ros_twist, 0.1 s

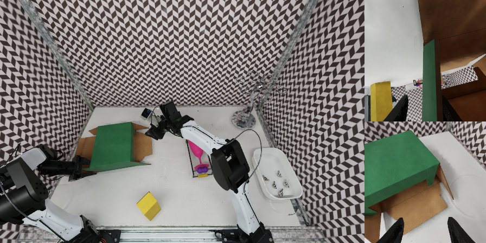R 438 113 153, 26 77 -58, 95 -32 0, 59. L 263 364 80, 25 -69 -68, 96 12 24, 40. Camera -42 -53 797, 64 0 -77, 0 -100 -1

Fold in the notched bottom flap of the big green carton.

right_twist: {linear: {x: 0.000, y: 0.000, z: 0.000}, angular: {x: 0.00, y: 0.00, z: 0.00}}
right_gripper: {position: 0.060}
left_twist: {linear: {x: 0.000, y: 0.000, z: 0.000}, angular: {x: 0.03, y: 0.01, z: 0.01}}
left_gripper: {position: 0.000}
